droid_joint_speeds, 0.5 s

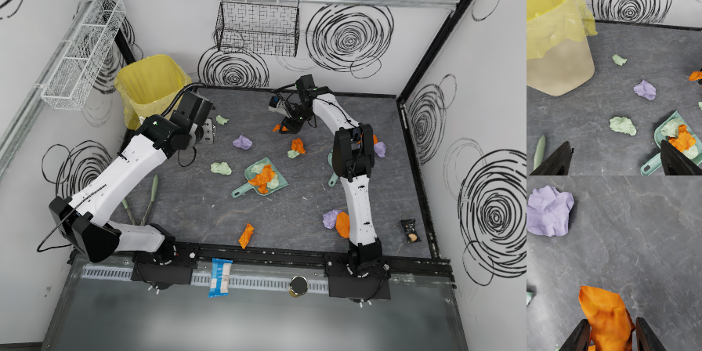R joints 19 140 124 -54 -24 -46, 497 -60 72, 15 48 -87, 94 -35 -3, 36. L joints -31 73 76 -56 -25 -28, 308 199 283, 69 6 -72, 9 -100 0, 71. Camera -198 -13 945, 48 2 -88, 6 -100 1

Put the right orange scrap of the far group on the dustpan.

[0.45, -0.08, -0.18, -0.29, -0.03, -0.84, 1.00, -0.84, -0.02, -0.52, 0.02, 0.19, -0.51, 0.23]
